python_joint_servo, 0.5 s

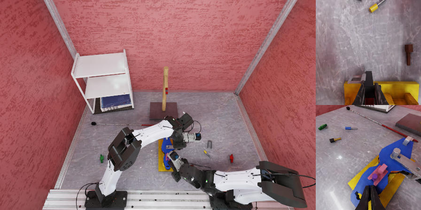R joints 73 76 19 22 23 16, 159 -12 78, 60 60 -53, 70 -71 -1, 4. L joints -53 119 96 -50 10 36, 261 -83 85, 2 -33 -94, -100 0 -2, 14. Camera -116 57 901, 63 0 -77, 1 -100 1
right.servo_j([1.282, 1.321, 0.332, 0.379, 0.409, 0.288])
right.gripper.move(0.004)
left.servo_j([-0.918, 2.082, 1.677, -0.876, 0.181, 0.635])
left.gripper.move(0.014)

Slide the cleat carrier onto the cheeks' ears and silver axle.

right.servo_j([1.281, 1.328, 0.327, 0.361, 0.409, 0.288])
left.servo_j([-0.916, 2.086, 1.661, -0.873, 0.191, 0.636])
left.gripper.move(0.000)
